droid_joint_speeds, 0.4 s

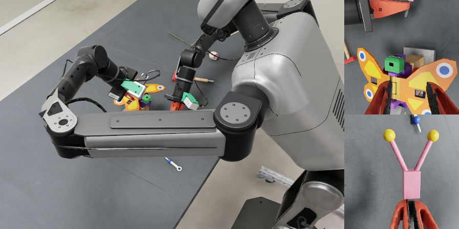R joints 8 143 -56 -26 -43 -71, 295 -6 69, -8 72 -69, 44 65 63, 5. L joints -39 148 -72 -16 65 115, 393 72 216, -19 -46 -87, 6 88 -47, 29. Camera -115 694 983, 34 -58 -74, -86 -50 0

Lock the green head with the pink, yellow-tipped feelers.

[0.00, 0.01, 0.00, 0.01, 0.00, -0.01, 1.00, 0.76, -0.22, 0.10, -0.07, -0.67, 0.90, 0.71]
